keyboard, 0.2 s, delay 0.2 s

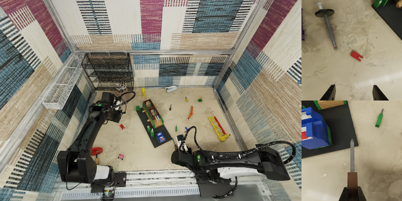R 164 816 261, -20 74 64, 97 6 24, 13. L -226 702 427, 3 92 39, 96 9 -28, 50. Camera 889, 0 78 63, 100 0 0

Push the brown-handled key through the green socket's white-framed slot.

R> a17 f7 s11 i1 q4 j1 x13 L> x1
